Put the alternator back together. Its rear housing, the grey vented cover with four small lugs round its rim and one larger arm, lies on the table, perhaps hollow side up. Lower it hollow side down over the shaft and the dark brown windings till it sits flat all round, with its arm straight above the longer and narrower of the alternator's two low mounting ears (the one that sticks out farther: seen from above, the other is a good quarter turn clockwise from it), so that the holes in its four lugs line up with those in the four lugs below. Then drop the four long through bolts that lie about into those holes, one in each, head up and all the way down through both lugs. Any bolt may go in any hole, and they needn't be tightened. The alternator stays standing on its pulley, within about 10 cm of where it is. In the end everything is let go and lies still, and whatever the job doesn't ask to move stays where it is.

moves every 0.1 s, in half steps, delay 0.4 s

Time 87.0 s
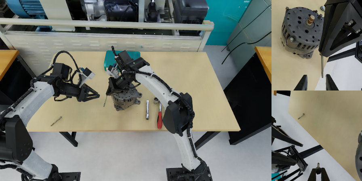C555 R466666357434574487566565537008 L453664357582555516546452425027

R631446622607532461493 L316594455512476585500
R608514620580526449493 L316586442506478587500
R594548609560522444493 L318582429502478588500
R567536582546516458493 L336578425492482580500
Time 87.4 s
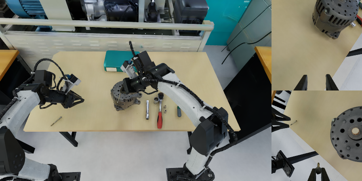C555 R485650356436574522572548550008 L429673354561571534567475431027

R545524562535512473493 L355572426486486573500
R532512544527510485493 L398564455482492550500
R524498537522508492493 L435560477479498531500
R520488533519508494493 L463544487482500518500
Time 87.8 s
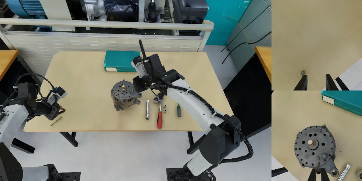C555 R499654368454574550583515554008 L403684345527586544580506440027

R519484528516508497493 L477540488484498511500
R519486526513508497493 L480526488488498510500
R518488524513508497493 L482518489492496509500
R515490521511506498493 L484518490491496508500
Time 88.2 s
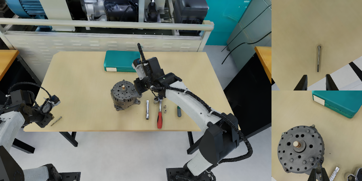C555 R501658371460573555584505554008 L390690340507591540579519442027

R512494514509504498493 L485518489491496508500
R508494506 L488518489492498507500
R503492500 L492514491493498504500
R502494499 L496510493
